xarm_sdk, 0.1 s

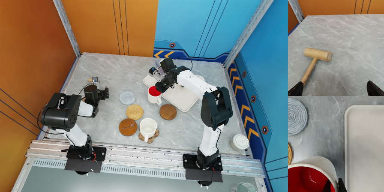R 384 -53 108, 27 35 -90, 79 -61 0, 11. L 381 321 66, 91 14 -40, 12 -99 -7, 93. Camera -192 10 867, 56 2 -83, 8 -100 3
right.set_servo_cartesian([383.8, -52.6, 108.4, -180.0, -26.1, 52.2])
right.set_gripper_position(97)
left.set_servo_cartesian([381.2, 320.7, 66.0, -170.0, -66.3, -2.0])
left.set_gripper_position(850)

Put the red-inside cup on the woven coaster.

right.set_servo_cartesian([385.2, -50.4, 111.4, -180.2, -26.9, 52.8])
right.set_gripper_position(0)
left.set_servo_cartesian([381.4, 320.8, 66.2, -170.0, -66.3, -2.0])
